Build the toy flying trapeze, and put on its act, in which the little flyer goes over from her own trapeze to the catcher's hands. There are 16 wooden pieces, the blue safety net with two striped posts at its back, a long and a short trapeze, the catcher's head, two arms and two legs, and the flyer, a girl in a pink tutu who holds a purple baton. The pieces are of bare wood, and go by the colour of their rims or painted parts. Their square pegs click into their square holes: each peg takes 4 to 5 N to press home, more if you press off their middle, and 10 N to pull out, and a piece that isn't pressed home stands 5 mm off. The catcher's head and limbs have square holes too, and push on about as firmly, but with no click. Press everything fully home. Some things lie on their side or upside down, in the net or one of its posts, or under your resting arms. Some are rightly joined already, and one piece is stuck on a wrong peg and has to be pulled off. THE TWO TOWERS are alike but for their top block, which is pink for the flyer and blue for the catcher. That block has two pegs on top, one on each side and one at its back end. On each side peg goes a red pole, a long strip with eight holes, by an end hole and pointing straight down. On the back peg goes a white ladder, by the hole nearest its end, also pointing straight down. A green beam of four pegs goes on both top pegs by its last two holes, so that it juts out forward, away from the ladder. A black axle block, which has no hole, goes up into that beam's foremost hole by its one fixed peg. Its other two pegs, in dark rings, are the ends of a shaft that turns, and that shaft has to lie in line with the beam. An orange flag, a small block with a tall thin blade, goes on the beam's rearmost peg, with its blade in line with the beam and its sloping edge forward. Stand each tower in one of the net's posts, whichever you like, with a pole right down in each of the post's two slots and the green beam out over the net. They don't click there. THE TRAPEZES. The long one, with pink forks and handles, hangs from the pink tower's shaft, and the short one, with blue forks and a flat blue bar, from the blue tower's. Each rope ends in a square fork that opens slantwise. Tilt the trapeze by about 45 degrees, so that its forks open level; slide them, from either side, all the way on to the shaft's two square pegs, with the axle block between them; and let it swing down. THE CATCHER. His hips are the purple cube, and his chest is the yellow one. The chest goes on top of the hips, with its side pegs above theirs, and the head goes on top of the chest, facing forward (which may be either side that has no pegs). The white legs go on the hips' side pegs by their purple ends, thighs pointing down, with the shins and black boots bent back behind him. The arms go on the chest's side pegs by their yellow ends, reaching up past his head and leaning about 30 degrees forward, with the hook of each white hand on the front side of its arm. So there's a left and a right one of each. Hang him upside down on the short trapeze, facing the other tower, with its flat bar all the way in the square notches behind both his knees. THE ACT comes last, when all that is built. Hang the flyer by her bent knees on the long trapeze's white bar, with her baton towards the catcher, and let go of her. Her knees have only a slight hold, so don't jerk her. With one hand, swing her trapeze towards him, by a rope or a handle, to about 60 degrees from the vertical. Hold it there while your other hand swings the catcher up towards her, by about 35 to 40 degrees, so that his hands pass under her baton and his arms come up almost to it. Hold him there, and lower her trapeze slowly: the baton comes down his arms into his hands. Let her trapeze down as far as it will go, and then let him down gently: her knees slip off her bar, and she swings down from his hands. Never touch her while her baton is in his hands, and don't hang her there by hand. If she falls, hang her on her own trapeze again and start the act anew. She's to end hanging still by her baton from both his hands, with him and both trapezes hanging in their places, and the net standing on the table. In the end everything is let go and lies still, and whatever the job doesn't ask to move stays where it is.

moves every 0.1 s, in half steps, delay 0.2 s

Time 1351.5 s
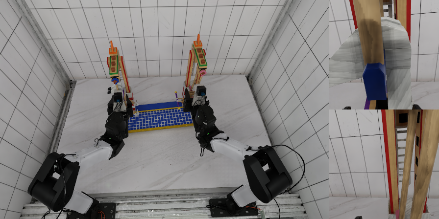C557 R529668385486496599598513514047 L450673381486499599599508514053

R473508498490502530500
R473510498489502528500
R472510496487500529500
R472508496487500529500
R472508496487500529500
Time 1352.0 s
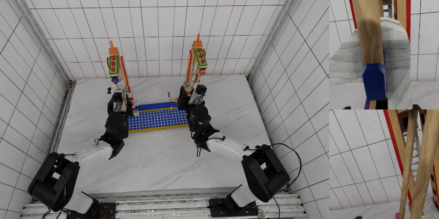C557 R523664385487495599593535514047 L450673381486499599599508514053

R472506496489500528500
R473506498489500528500
R475506497488500526500
R475504497488500526500
R474504495488500526500
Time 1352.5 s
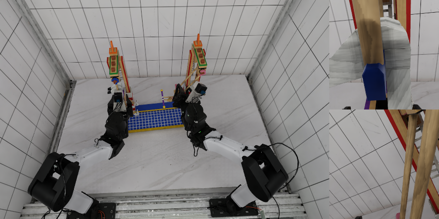C557 R519661384488495599583554513047 L450673381486499599599508514053

R474502495488500526500
R474500495488498526500
R475500497488498526500
R476500496488498526500
R476498496489498528500
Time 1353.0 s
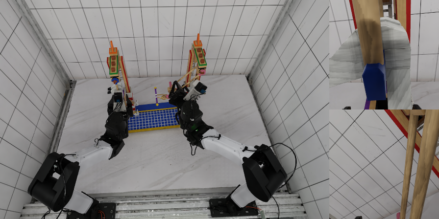C557 R515656384488495599572569512047 L450673381486499599599508514053

R478498495490498525500
R482506497490500518500
R484508496489500513500
R485508498490500511500
R485508498492498510500
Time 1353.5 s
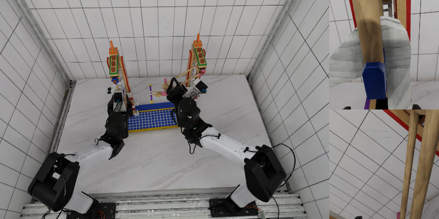C557 R513652383489495599558581511047 L450674381486500599599509514053

R485508498492498510500
R484506496492498510500
R484508496493498507500
R486508497493498504500
R487514498493498500500
